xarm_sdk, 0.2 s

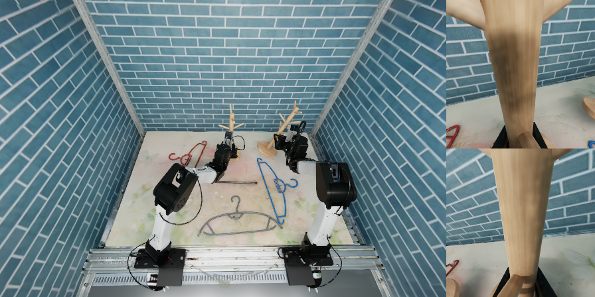R 554 -257 176, 94 29 -18, 22 -91 -36, 21. L 510 3 183, 95 -28 -13, -28 -96 1, 21. Camera -124 65 892, 63 -2 -77, -2 -100 2
right.set_servo_cartesian([554.2, -256.5, 176.5, -116.2, -66.3, -48.4])
right.set_gripper_position(190)
left.set_servo_cartesian([510.2, 3.0, 182.6, 175.2, -82.5, -11.6])
left.set_gripper_position(190)

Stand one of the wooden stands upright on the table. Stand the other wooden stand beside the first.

right.set_servo_cartesian([547.2, -273.2, 181.9, -123.5, -74.3, -36.2])
right.set_gripper_position(0)
left.set_servo_cartesian([520.6, -30.7, 172.4, 177.3, -82.0, -12.9])
left.set_gripper_position(0)
